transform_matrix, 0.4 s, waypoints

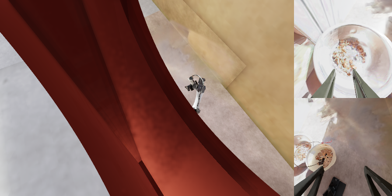R -7 -420 382, 32 -65 -69, -90 -43 -1, 93. L 453 -245 173, 55 -53 -65, -68 -73 1, 41. Camera 608 384 1904, -7 -43 -90, -99 17 0
right matrix: 0.291 -0.902 0.320 -0.007 -0.629 -0.432 -0.646 -0.420 0.721 -0.013 -0.693 0.382; gripper: 0.093
left matrix: 0.482 -0.684 0.547 0.453 -0.438 -0.729 -0.526 -0.245 0.759 0.014 -0.651 0.173; gripper: 0.041

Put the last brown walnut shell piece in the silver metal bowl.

right matrix: 0.291 -0.902 0.319 -0.007 -0.629 -0.432 -0.646 -0.420 0.721 -0.013 -0.693 0.382
left matrix: 0.463 -0.689 0.558 0.437 -0.426 -0.725 -0.541 -0.136 0.777 0.012 -0.629 0.260
